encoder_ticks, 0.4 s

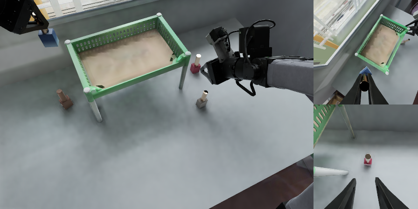R joints 5 104 62 -4 -16 -15, 463 -221 89, 63 33 -70, 44 -90 -3, 44. L joints -8 104 119 -72 17 24, 424 203 306, 47 -36 -81, -60 -80 1, 14. Camera 21 -6 629, 50 -6 -86, -7 -100 3
2103,3237,2750,2007,1869,1877,44,1961,3228,3399,1231,2246,2316,14

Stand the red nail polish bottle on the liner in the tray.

2104,3233,2758,2041,1869,1878,45,1961,3228,3399,1231,2246,2316,0
